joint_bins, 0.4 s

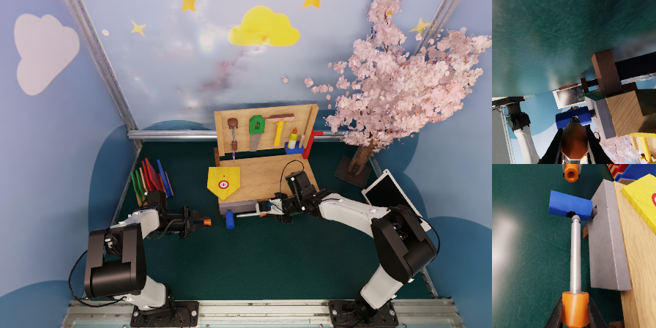R joints 32 98 58 -13 -35 -61, 296 -9 109, 11 74 -66, 95 12 29, 22. L joints 9 89 39 -29 60 -86, 267 200 94, 24 -84 -48, 96 12 26, 23. Camera -124 68 897, 63 -1 -77, -1 -100 1

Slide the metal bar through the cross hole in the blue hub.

134 130 130 131 131 134 0 128 128 128 128 128 128 1
